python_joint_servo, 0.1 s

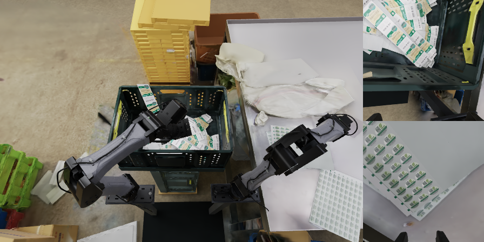R joints -62 102 78 -60 -1 -14, 170 -531 140, 6 -7 -100, -74 -68 0, 29. L joints -48 72 69 -59 0 -59, 203 9 248, 31 -33 -89, 13 -91 38, 81. Camera -158 1 1008, 48 0 -88, -1 -100 -1
right.servo_j([-1.077, 1.779, 1.366, -1.056, -0.009, -0.251])
right.gripper.move(0.029)
left.servo_j([-0.838, 1.256, 1.201, -1.033, 0.006, -1.031])
left.gripper.move(0.081)

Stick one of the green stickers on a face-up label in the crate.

right.servo_j([-1.092, 1.843, 1.299, -0.960, 0.010, -0.241])
right.gripper.move(0.028)
left.servo_j([-0.930, 1.318, 1.181, -0.902, -0.005, -1.167])
left.gripper.move(0.080)
